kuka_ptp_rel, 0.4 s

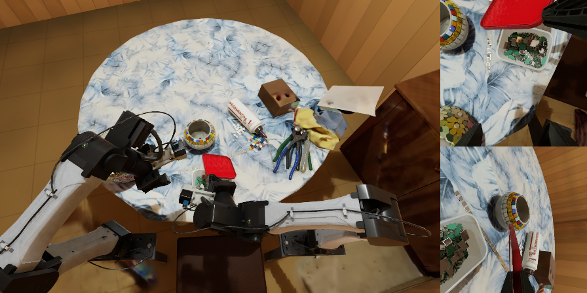R joints 85 84 52 -17 56 -24, 169 19 171, 85 29 -43, 50 -23 84, 8. L joints -33 65 73 -78 14 32, 165 154 228, 15 -38 -91, -93 -38 0, 61. Camera -88 17 867, 46 -3 -89, -2 -100 2

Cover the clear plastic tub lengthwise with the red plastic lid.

R: PTP_REL {A1 9.58, A2 18.75, A3 5.56, A4 2.66, A5 13.30, A6 -2.68}
R: GRIP(1.7)
L: GRIP(61.7)
